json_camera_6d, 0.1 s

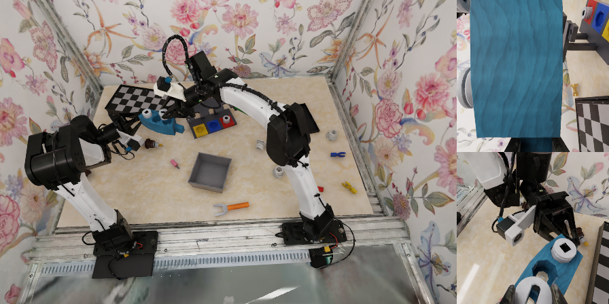R -203 -128 778, -87 40 29, -24 -85 47, 30. L -316 -126 871, 79 -53 32, 2 54 84, 24. Camera 834, -3 -53 -85
{"right": {"position": [-0.203, -0.128, 0.778], "rotation": [-0.428, -0.340, -0.837, -0.235, -0.853, 0.466], "gripper": 0.030}, "left": {"position": [-0.316, -0.126, 0.871], "rotation": [0.618, 0.654, -0.437, 0.019, 0.543, 0.839], "gripper": 0.024}}

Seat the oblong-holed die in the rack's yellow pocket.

{"right": {"position": [-0.203, -0.131, 0.774], "rotation": [-0.423, -0.338, -0.841, -0.233, -0.856, 0.462], "gripper": 0.000}, "left": {"position": [-0.316, -0.126, 0.871], "rotation": [0.618, 0.653, -0.438, 0.019, 0.544, 0.839], "gripper": 0.000}}
